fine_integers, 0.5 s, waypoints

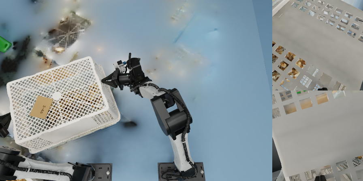R 419 151 283, 3 97 -23, -19 -22 -96, 0. L 250 560 290, 81 -30 -50, 55 8 83, 0. Camera 67 4 1059, 36 -1 -93, -1 -100 1
41924,15136,28255,-17936,1954,1064,0,25042,56035,28988,15863,14521,5665,0

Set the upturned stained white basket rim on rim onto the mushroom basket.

41909,13636,28255,-17959,1855,1157,0,24061,58044,28988,15851,14523,5672,0
